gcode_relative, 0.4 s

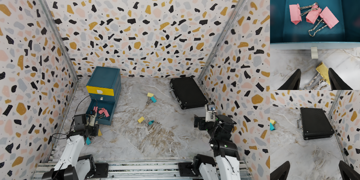R 233 -346 210, 88 -14 -46, -7 -98 16, 89. L 239 317 55, 58 -10 -81, -16 -99 0, 50. Camera -147 76 874, 66 -3 -75, -1 -100 3

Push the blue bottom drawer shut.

T2 G91 G1 X2.7 Y-0.2 Z0.2 A0.1 B-0.2 C0.1 S49.7
